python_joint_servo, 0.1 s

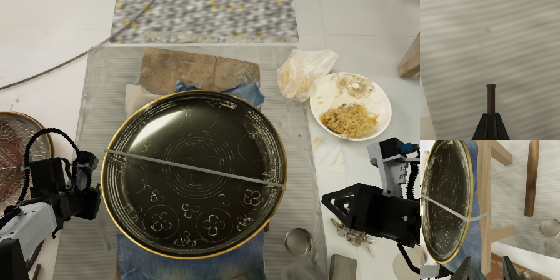R joints -34 84 92 -93 -47 -22, 271 -242 350, 45 58 -68, 0 -76 -65, 31. L joints 12 106 52 -11 13 23, 384 254 59, 45 -14 -88, -24 -97 3, 6. Camera 78 -36 942, 46 0 -89, -1 -100 0
right.servo_j([-0.585, 1.469, 1.605, -1.627, -0.821, -0.379])
right.gripper.move(0.031)
left.servo_j([0.216, 1.844, 0.905, -0.199, 0.229, 0.396])
left.gripper.move(0.006)

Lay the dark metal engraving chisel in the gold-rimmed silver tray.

right.servo_j([-0.586, 1.470, 1.607, -1.660, -0.823, -0.380])
right.gripper.move(0.032)
left.servo_j([0.223, 1.806, 0.913, -0.229, 0.223, 0.407])
left.gripper.move(0.000)
